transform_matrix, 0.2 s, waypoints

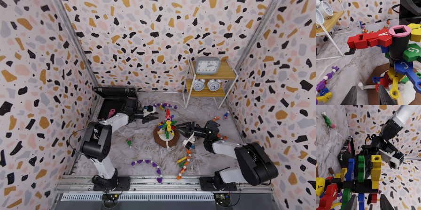R 263 -73 192, 25 97 -3, 2 3 100, 29. L 361 55 173, 12 -95 -30, -97 -6 -22, 30. Camera -129 62 879, 64 -2 -77, 0 -100 2
right matrix: -0.969 0.017 0.248 0.263 0.249 0.031 0.968 -0.073 0.009 0.999 -0.034 0.192; gripper: 0.029
left matrix: -0.189 -0.974 0.121 0.361 -0.319 -0.056 -0.946 0.055 0.929 -0.218 -0.300 0.173; gripper: 0.030

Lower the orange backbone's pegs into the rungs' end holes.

right matrix: -0.971 -0.015 0.240 0.261 0.239 0.018 0.971 -0.072 -0.019 1.000 -0.014 0.200
left matrix: -0.187 -0.975 0.120 0.361 -0.319 -0.055 -0.946 0.055 0.929 -0.215 -0.300 0.172
